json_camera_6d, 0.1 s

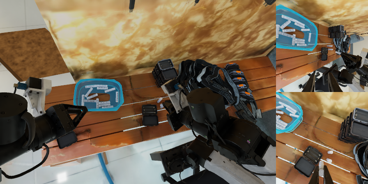R 98 42 532, -46 -26 85, 80 -53 27, 9. L -154 54 415, 48 -25 84, 75 -39 -54, 24. Camera 615, 16 -38 -91
{"right": {"position": [0.098, 0.042, 0.532], "rotation": [-0.381, -0.807, -0.450, 0.802, -0.531, 0.272], "gripper": 0.009}, "left": {"position": [-0.154, 0.054, 0.415], "rotation": [-0.459, -0.888, 0.004, 0.747, -0.389, -0.540], "gripper": 0.024}}

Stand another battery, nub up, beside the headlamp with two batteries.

{"right": {"position": [0.114, 0.050, 0.543], "rotation": [-0.359, -0.869, -0.341, 0.835, -0.462, 0.299], "gripper": 0.004}, "left": {"position": [-0.162, 0.057, 0.413], "rotation": [-0.400, -0.904, -0.151, 0.779, -0.248, -0.575], "gripper": 0.025}}
